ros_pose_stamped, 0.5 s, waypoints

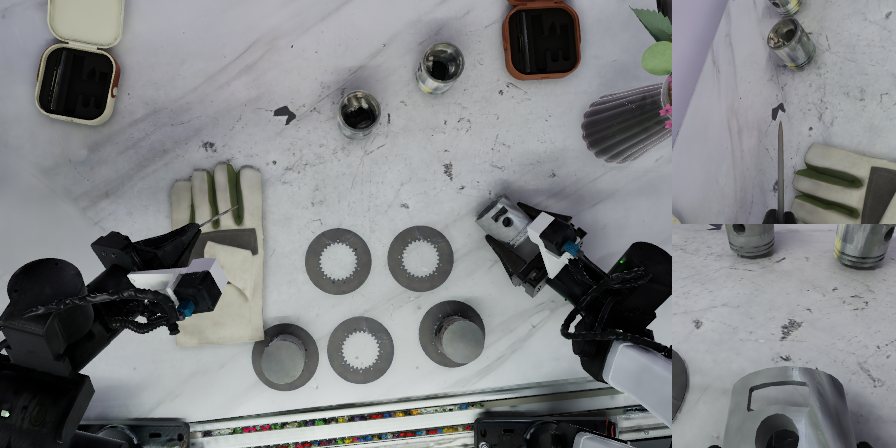R 310 -250 31, 65 65 -40, 70 -71 -2, 58. L 296 164 193, 62 -56 -55, -78 -33 -53, 2. Camera 274 12 865, 5 -2 -100, -1 -100 2
right_pose: {position: {x: 0.3102, y: -0.2503, z: 0.0309}, orientation: {x: -0.775, y: -0.311, z: -0.505, w: 0.217}}
right_gripper: {position: 0.0575}
left_pose: {position: {x: 0.2956, y: 0.1643, z: 0.1927}, orientation: {x: 0.664, y: -0.577, z: 0.475, w: 0.011}}
left_gripper: {position: 0.0021}

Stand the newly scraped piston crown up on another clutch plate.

right_pose: {position: {x: 0.2953, y: -0.2158, z: 0.0640}, orientation: {x: -0.859, y: -0.232, z: -0.352, w: 0.291}}
right_gripper: {position: 0.0168}
left_pose: {position: {x: 0.2956, y: 0.1643, z: 0.1926}, orientation: {x: 0.665, y: -0.577, z: 0.475, w: 0.011}}
left_gripper: {position: 0.0000}
